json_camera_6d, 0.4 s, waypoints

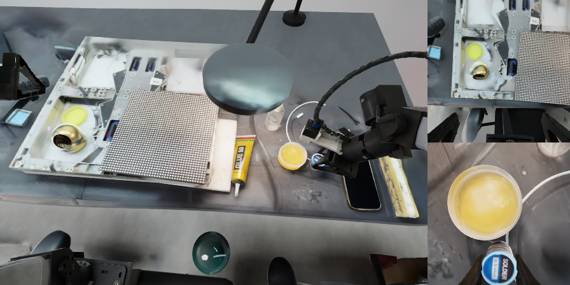R 270 46 578, -35 30 89, 46 -78 44, 36. L -326 -87 359, 4 4 100, 100 3 -4, 93. Camera 566, -3 -48 -87
{"right": {"position": [0.270, 0.046, 0.578], "rotation": [-0.820, -0.557, -0.135, 0.455, -0.777, 0.435], "gripper": 0.036}, "left": {"position": [-0.326, -0.087, 0.359], "rotation": [0.036, -0.999, 0.036, 0.999, 0.035, -0.042], "gripper": 0.093}}

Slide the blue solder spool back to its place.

{"right": {"position": [0.269, 0.052, 0.561], "rotation": [-0.819, -0.558, -0.135, 0.458, -0.777, 0.433], "gripper": 0.024}, "left": {"position": [-0.326, -0.087, 0.359], "rotation": [0.036, -0.999, 0.036, 0.999, 0.035, -0.042], "gripper": 0.093}}
